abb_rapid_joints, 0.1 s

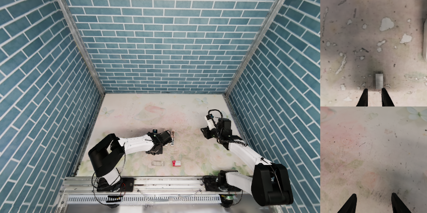R joints 2 67 30 -8 -13 -12, 317 -254 100, 68 25 -68, 34 -94 -1, 49. L joints -55 94 52 -41 -14 -53, 199 92 31, 27 5 -96, -2 -100 -5, 20. Camera -133 65 884, 63 -1 -77, -1 -100 1
T_ROB_R: MoveAbsJ [2.2,66.8,30.2,-7.6,-12.9,-12.0], vmax, fine, tool0;
T_ROB_R: g_MoveTo 48.7;
T_ROB_L: MoveAbsJ [-54.7,93.9,52.0,-41.2,-14.0,-52.7], vmax, fine, tool0;
T_ROB_L: g_MoveTo 20.0;

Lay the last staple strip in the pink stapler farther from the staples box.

T_ROB_R: g_MoveTo 48.3;
T_ROB_L: MoveAbsJ [-54.9,92.3,51.6,-38.8,-15.9,-53.2], vmax, fine, tool0;
